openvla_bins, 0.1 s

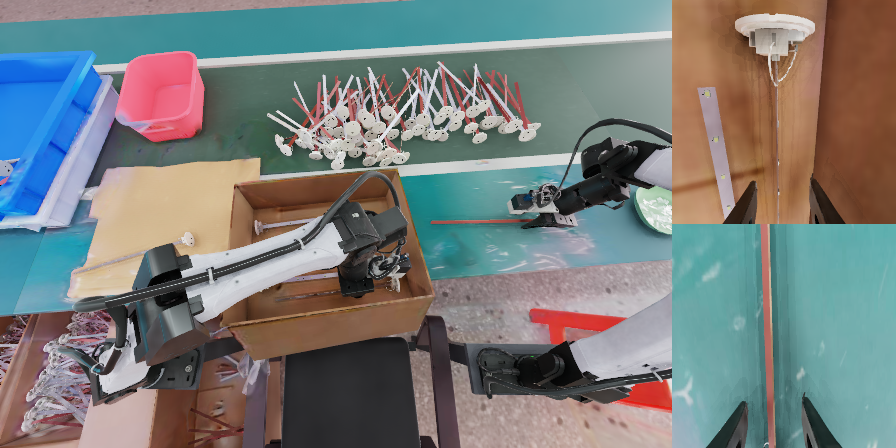R 498 -12 638, -25 36 90, 0 -93 37, 35. L 47 143 553, 14 62 77, 12 76 -63, 35. Camera 613, -1 -37 -93

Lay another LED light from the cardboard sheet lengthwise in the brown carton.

128 128 128 128 128 128 101 130 127 120 127 135 121 101
